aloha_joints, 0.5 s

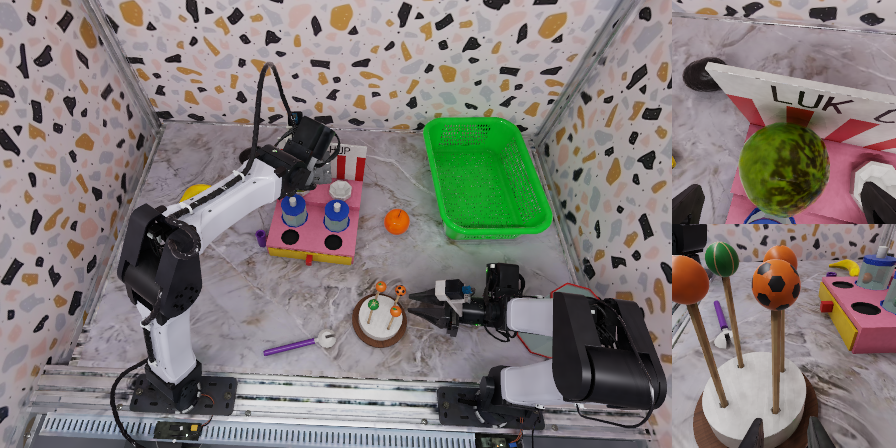R joints -5 85 15 -1 -78 -70, 186 -156 68, 15 97 -19, 99 -15 2, 26. L joints -32 111 93 -36 -27 -29, 462 108 169, 69 11 -71, 14 -99 -2, 93. Camera -102 14 843, 53 0 -85, 4 -100 2
[-0.567, 1.942, 1.624, -0.624, -0.477, -0.507, 0.99, -0.090, 1.480, 0.261, -0.013, -1.366, -1.226, 0.28]

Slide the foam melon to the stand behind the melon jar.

[-0.567, 1.942, 1.624, -0.624, -0.477, -0.507, 1.00, -0.085, 1.492, 0.262, -0.025, -1.386, -1.232, 0.27]
